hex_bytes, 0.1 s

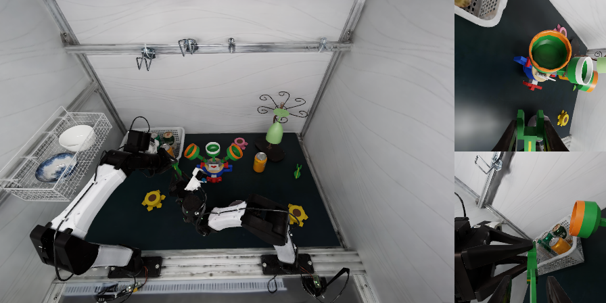R -197 628 418, -39 -12 91, 53 78 33, 35. L -229 620 466, 45 74 50, 74 -62 25, 25. Camera 882, 0 76 65, 100 0 0

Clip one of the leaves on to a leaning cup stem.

8008008008008008009CC800800800800800800FFF
